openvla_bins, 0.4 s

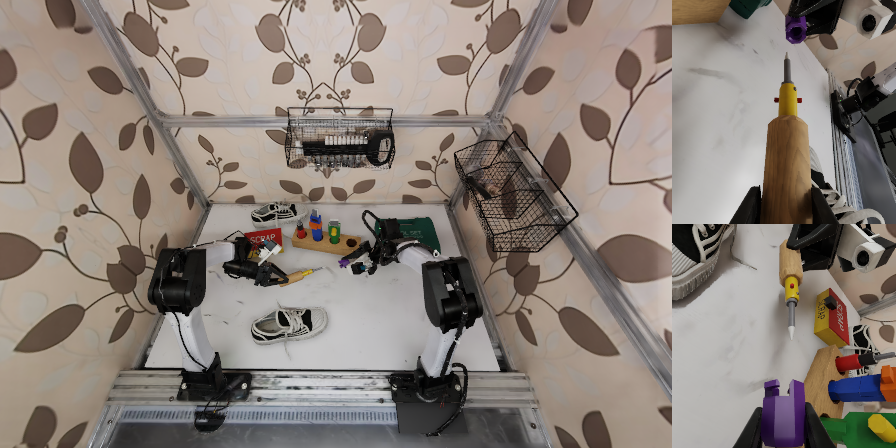R 38 131 914, -87 26 42, -32 -94 -8, 27. L -173 184 899, 95 29 16, 14 6 -99, 30. Camera 912, -1 -63 -77

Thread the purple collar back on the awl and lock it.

118 131 127 128 128 128 0 128 129 128 128 128 128 0
